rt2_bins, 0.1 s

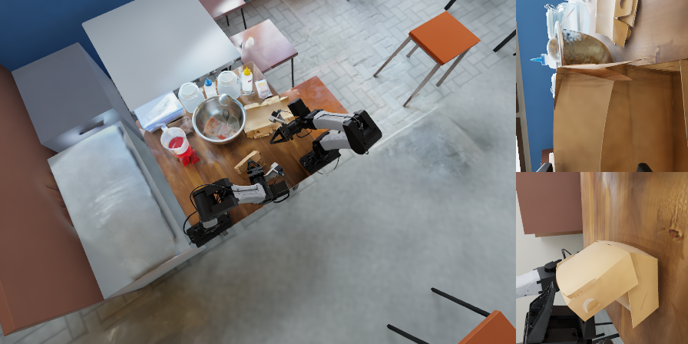R 153 -129 105, 6 94 -32, 0 -32 -95, 0. L 110 13 102, 93 -21 -30, -30 3 -95, 52. Camera -205 188 1128, 25 -17 -95, -55 -84 0

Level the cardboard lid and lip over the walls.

0 128 128 128 128 128 128 255 131 129 128 128 128 128 115
